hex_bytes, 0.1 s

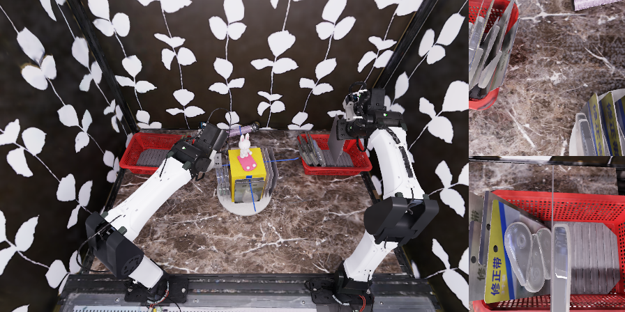R 404 584 592, 7 77 63, 100 -8 -1, 3. L -95 610 496, -9 72 69, 99 4 9, 19. Camera 874, 1 78 63, 100 -1 0

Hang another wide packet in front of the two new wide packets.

7BD7FF794803823811FFF8287D082B7F37FD82ACA5
